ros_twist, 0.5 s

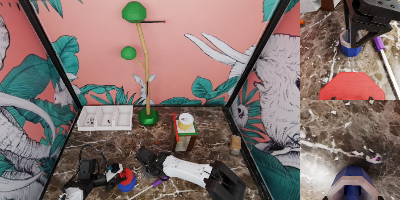R 249 25 48, 28 16 -95, 52 -86 1, 45. L 205 159 89, 30 -83 -46, -94 -34 0, 29. Camera -48 15 882, 70 1 -71, 0 -100 -1

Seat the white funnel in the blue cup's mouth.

right_twist: {linear: {x: 0.001, y: 0.000, z: 0.001}, angular: {x: 0.00, y: -0.01, z: 0.00}}
right_gripper: {position: 0.059}
left_twist: {linear: {x: 0.000, y: 0.000, z: 0.000}, angular: {x: 0.00, y: 0.00, z: 0.00}}
left_gripper: {position: 0.000}
